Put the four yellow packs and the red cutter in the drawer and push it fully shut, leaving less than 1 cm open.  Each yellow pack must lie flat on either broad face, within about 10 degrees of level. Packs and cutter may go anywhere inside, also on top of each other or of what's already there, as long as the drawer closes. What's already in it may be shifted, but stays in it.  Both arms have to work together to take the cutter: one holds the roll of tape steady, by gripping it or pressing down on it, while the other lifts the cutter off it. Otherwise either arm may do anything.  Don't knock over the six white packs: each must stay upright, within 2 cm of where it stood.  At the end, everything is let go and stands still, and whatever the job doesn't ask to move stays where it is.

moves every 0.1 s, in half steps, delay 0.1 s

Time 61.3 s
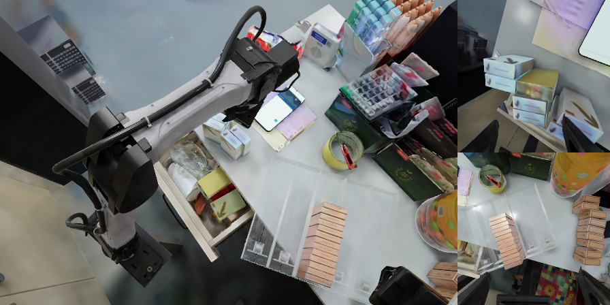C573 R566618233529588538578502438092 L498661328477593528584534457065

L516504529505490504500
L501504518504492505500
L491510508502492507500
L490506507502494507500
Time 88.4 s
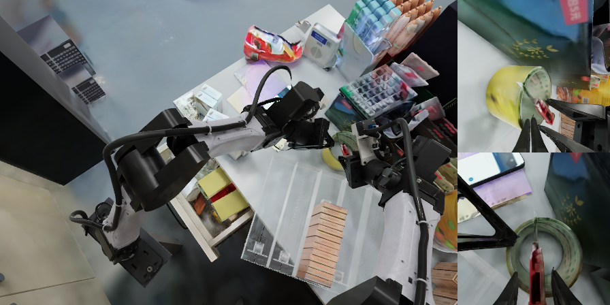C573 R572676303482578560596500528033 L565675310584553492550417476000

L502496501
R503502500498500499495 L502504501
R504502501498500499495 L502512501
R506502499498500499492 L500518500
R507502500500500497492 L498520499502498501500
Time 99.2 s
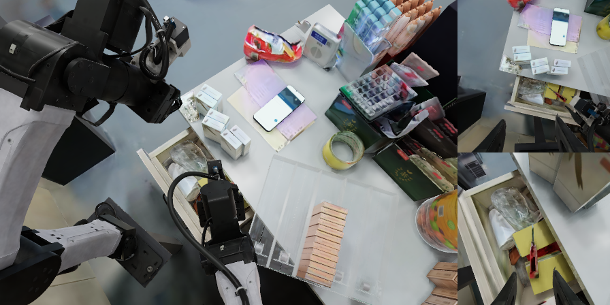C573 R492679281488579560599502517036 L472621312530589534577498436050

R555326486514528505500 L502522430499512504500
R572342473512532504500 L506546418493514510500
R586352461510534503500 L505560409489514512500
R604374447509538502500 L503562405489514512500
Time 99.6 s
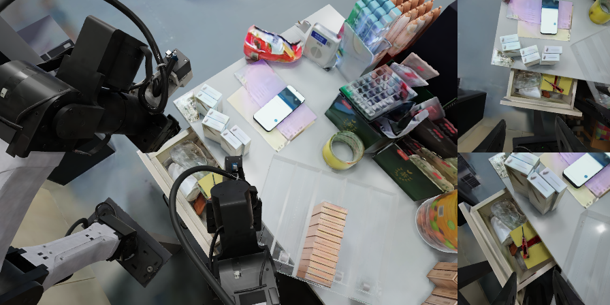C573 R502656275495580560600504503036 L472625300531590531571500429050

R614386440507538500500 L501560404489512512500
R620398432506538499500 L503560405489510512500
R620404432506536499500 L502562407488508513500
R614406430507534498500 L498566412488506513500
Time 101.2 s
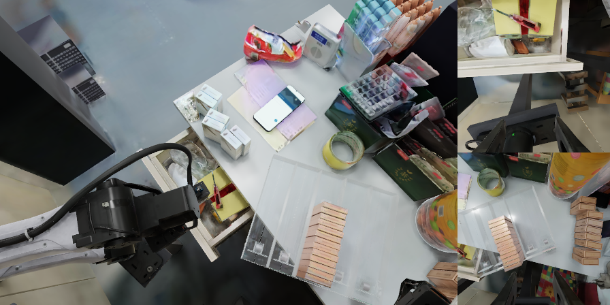C573 R567617233531587538577501436036 L467668262512599508555501417050

R497506500 L504510498
R496506502 L504508498
R496506502 L504506498
R496506502 L506504499
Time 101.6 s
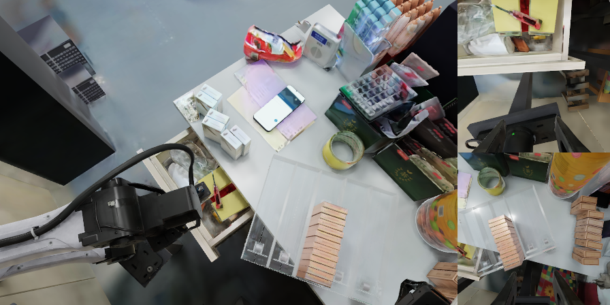C573 R567618233530587538577501436036 L467669262509599508555501417050

R496506502 L506504499
R496506502 L506504499
R496506502 L506504499
R496506502 L506504499
R497506500 L504504498
R497504500
R498504499
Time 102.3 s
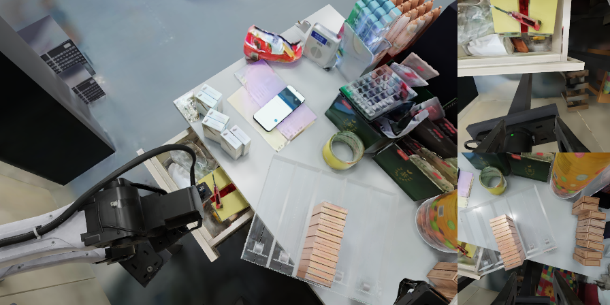C573 R566618233529588538578502437036 L468670262509599508555501417050

hold
hold
hold
hold
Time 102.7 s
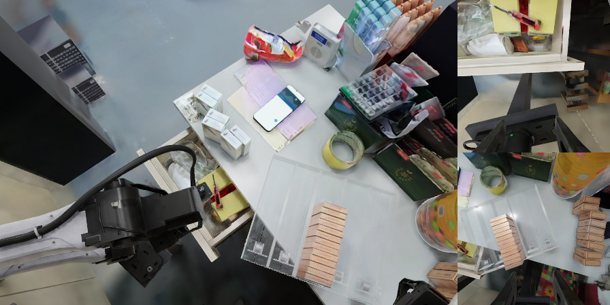C573 R566618233528588538578502438036 L468670262509599508556501417050

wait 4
L500512500
L498526499499500502500
L492558497496500505500
L491582496494502508500
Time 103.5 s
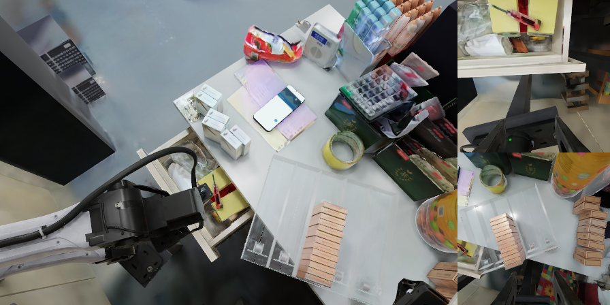C573 R566618233528588538578502438036 L468673262509599508556501417050

L486600492492502511500
L486606489491502513500
L484608488491502513500
L481608486488502513500
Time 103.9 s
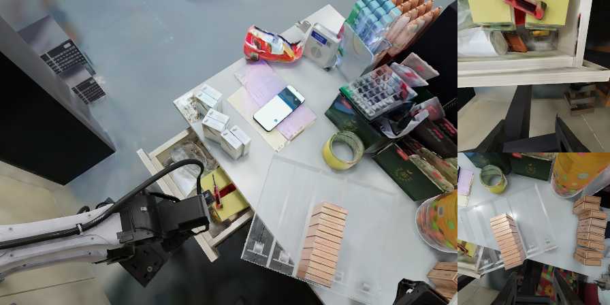C573 R566618233528588538578502438036 L467690262505600506556503417050

L487602488489502512500
L492598491490502507500
L511562508498502496500
L525528521505502486500
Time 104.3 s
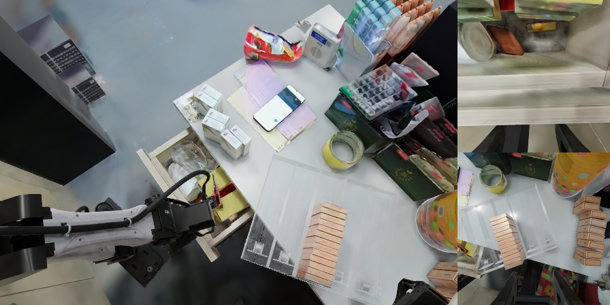C573 R566618233528588538578502438036 L467708262502600505556503417050

L548504533512504477500
L570496544518506469500
L587490557524506461500
L599484565529508457500
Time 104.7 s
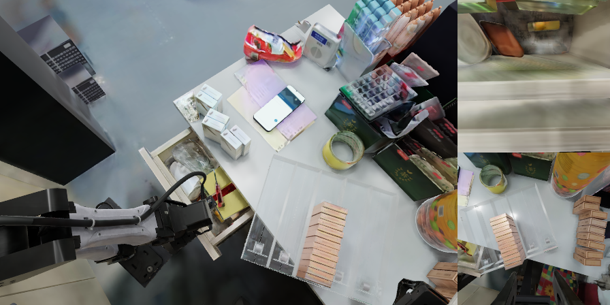C573 R566618233528588538578502438036 L469713263509599507557501418050

L597480567531508458500
L591480565531508461500
L584482562529508464500
L578484560529508467500
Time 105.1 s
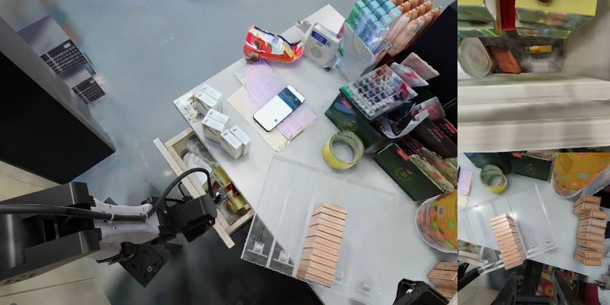C573 R566618233528588538578502438036 L482713271531593520557499418050

L576486559529504467500
L577484561529504467500
L590476566530504463500
L604468571531504461500
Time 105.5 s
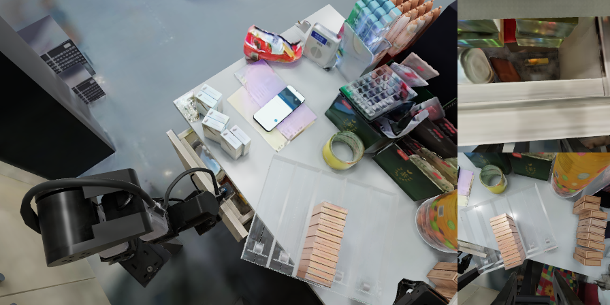C573 R566618233528588538578502438036 L492714278547583530556498417050

L599470571532504464500
L598472570530502465500
L591474565527502470500
L588474562523502472500
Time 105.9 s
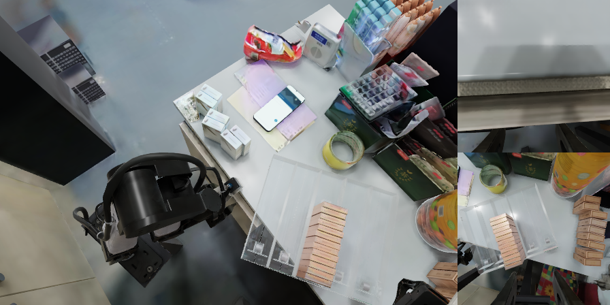C573 R566618233528588538578502438036 L501714285559571538555499417050

L580472556521502475500
L572472551518502479500
L562472543516504482500
L556472539515504483500
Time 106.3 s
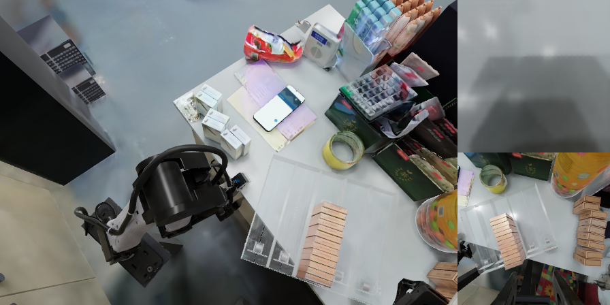C573 R566618233528588538578502438036 L507714289564565542556499417050

L539478528511504488500
L528482523509502492500
L526464519508502489500
L525450516509502487500
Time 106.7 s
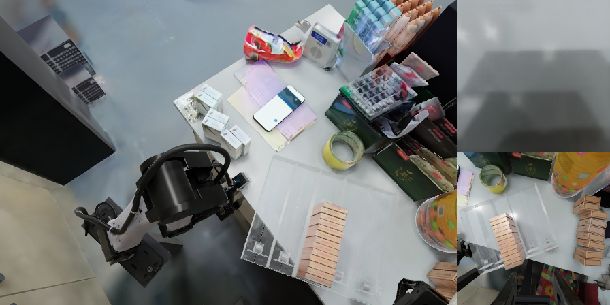C573 R566618233528588538578502438036 L507714289564564542555500417050

L501446498502502497500
L476448482496502505500
L450448463489502514500
L437452454486502519500
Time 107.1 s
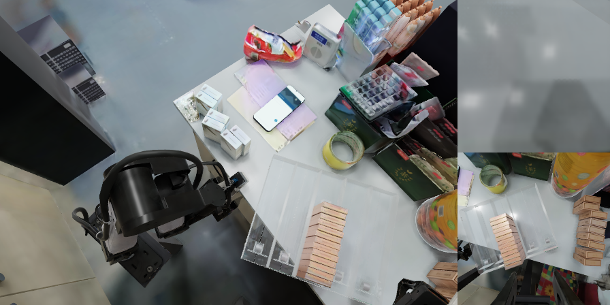C573 R566618233528588538578502438036 L503710287560569540555501417050

L460408460489500512500
L483374473490500503500
L499356482492498497500
L511350488495498494500
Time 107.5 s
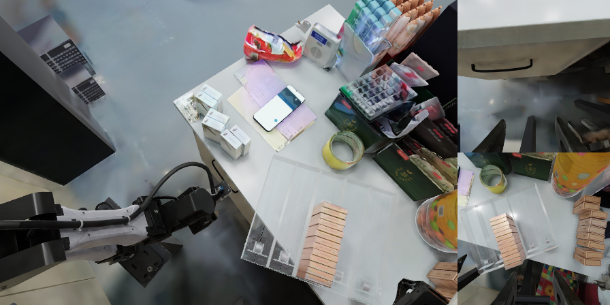C573 R566618233528588538578502438036 L488701277544584531554503416050

L505376486494498495500
L502396487494498495500
L508420493496498495500
L514436495498500493500
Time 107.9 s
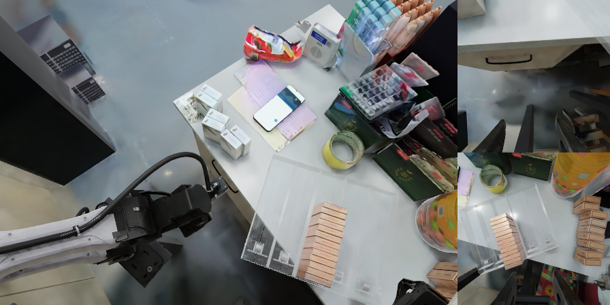C573 R566618233528588538578502438036 L484686274539588527555502416050

L505472494496500499500
L493504492494500508500
L496504495495500504500
L501500496
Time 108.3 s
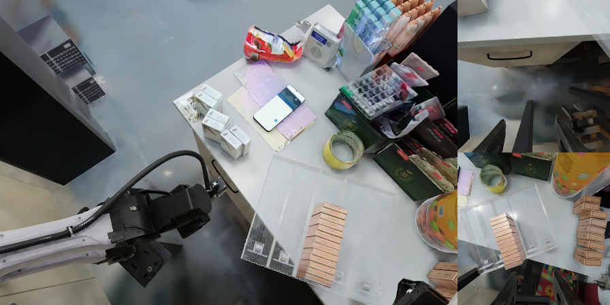C573 R566618233528588538578502438036 L483684273535590526555502417050

L502494497
L502494497
L502494497
L502494497
L502494497
L502494497
L504494498
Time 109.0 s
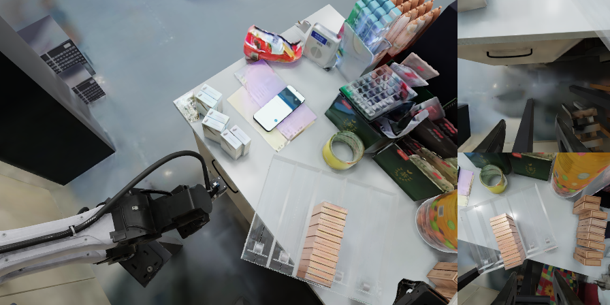C573 R566618233528588538578502438036 L482685273534590525555502417050

L506492499
L506492499
L506492502
L506492502
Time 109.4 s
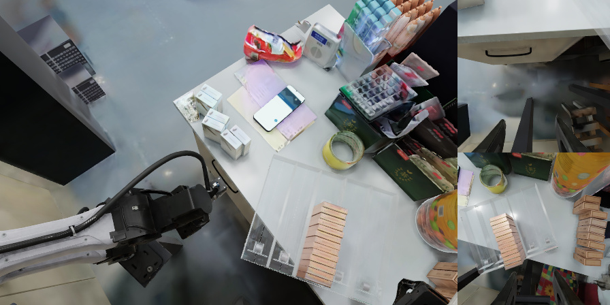C573 R566618233528588538578502438036 L482685273534591524555502416050

L506492502
L506492502
L506492502
L506492502
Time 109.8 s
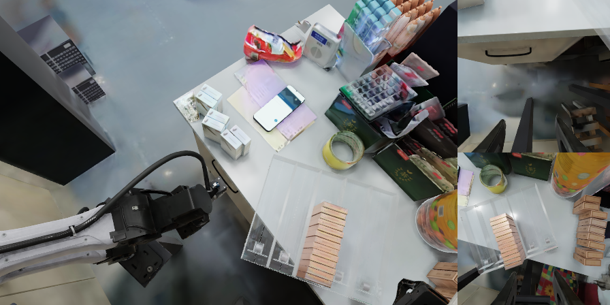C573 R566618233528588538578502438036 L482685273534591524555502416050

L506492502
L506492502
L506492502
L505492504
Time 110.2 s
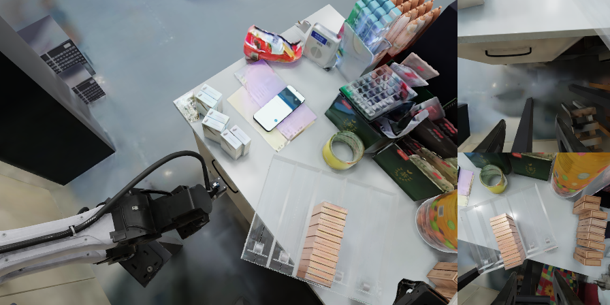C573 R566618233528588538578502438036 L482685273534591524555502416050

L506492502
L506492502
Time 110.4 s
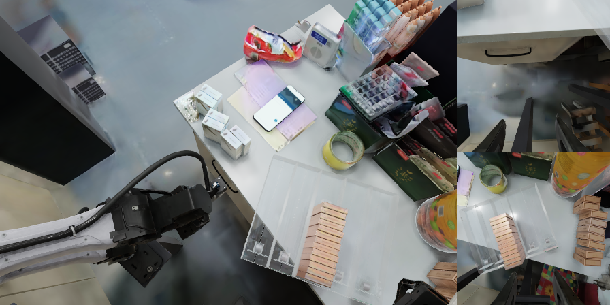C573 R566618233528588538578502438036 L482685273534591524555502416050

done
